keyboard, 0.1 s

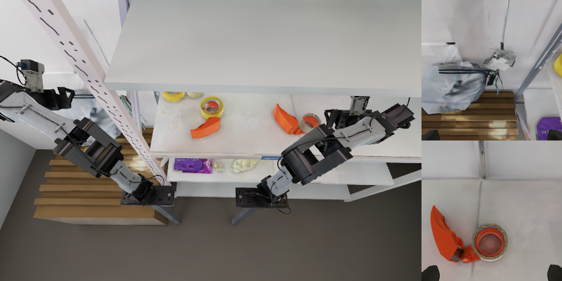R 494 625 444, 0 56 83, 100 0 0, 92. L -510 546 461, 2 57 82, 100 -2 -1, 92. Camera 851, 1 89 46, 100 -1 0

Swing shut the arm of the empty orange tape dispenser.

R> d6 f9 w1 k2 e1 j3 x34
